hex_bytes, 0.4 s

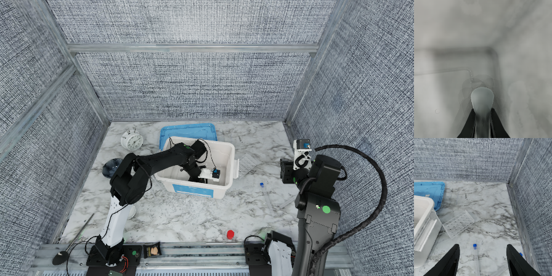R 292 564 366, 4 48 88, 100 -5 -2, 54. L -7 838 405, 46 85 -27, -28 -16 -95, 18. Camera 877, 0 77 64, 100 0 0

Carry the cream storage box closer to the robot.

7FE80080180380080169B8017FE8018018057F5AB3
